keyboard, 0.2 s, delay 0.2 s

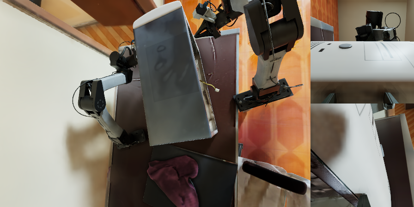R -103 697 393, -92 29 -26, -17 29 94, 0. L -313 692 359, 97 0 24, 0 -100 0, 55. Camera 842, -40 91 13, 91 40 0

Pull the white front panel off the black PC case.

R> w1
